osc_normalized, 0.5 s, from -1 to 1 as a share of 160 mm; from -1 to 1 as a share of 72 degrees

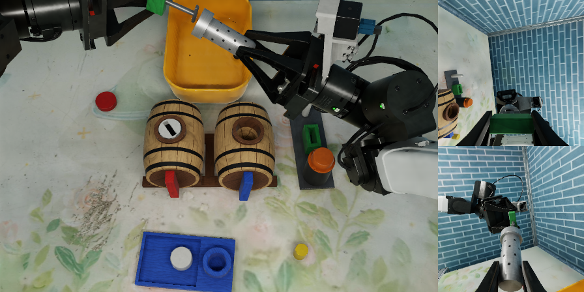R 376 -32 293, 31 89 32, 95 -29 -13, 26. L 425 88 331, 36 -91 -19, -8 -23 97, 44. Camera 11 4 730, 46 0 -89, 0 -100 0

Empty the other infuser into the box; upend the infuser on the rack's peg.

[-0.003, -0.043, -0.008, -0.017, -0.044, -0.017, 1.00, 0.003, 0.002, 0.001, 0.000, 0.000, 0.000, 1.00]
